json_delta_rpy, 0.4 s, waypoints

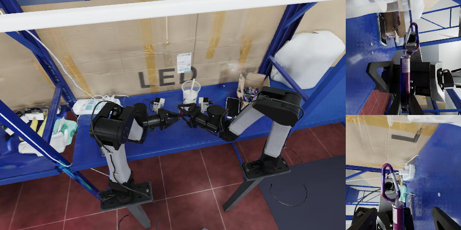R 296 12 128, 72 69 -11, 4 -20 -98, 75. L 264 38 131, 7 -100 -7, -17 -8 98, 11. Camera -248 159 815, 61 -12 -79, -19 -98 -1

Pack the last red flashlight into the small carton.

{"right": {"position": {"x": 0.8, "y": 0.8, "z": 4.6}, "rotation": {"roll": 0.8, "pitch": -0.7, "yaw": 0.0}, "grip": 0.83}, "left": {"position": {"x": -0.1, "y": 0.0, "z": -0.5}, "grip": 0.00}}
